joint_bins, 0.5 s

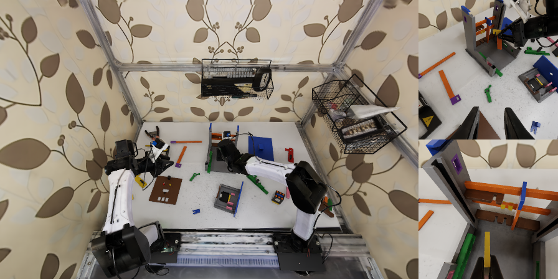R joints 45 110 74 -3 25 28, 417 12 139, 80 21 -57, 16 -98 -14, 4. L joints 18 66 61 -58 53 51, 272 253 247, 51 -68 -54, -75 -65 11, 29. Camera -127 70 889, 63 1 -78, 1 -100 -1

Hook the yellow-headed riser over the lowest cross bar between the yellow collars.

140 166 124 192 187 116 0 151 115 115 123 141 158 83
